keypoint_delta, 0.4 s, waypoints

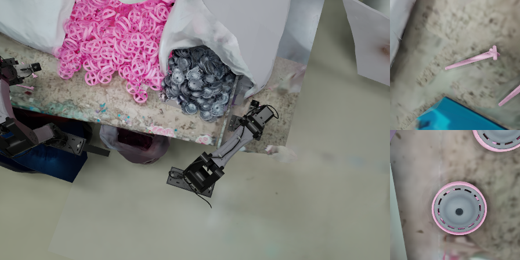R 229 1247 214, 6 98 19, 94 0 -33, 92. L -730 1199 450, -20 87 46, 19 49 -85, 28. Camera 1351, 1 99 16, 100 -1 0

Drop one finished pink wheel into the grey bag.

R502507499498501497499502500 L502494503502504492499501501
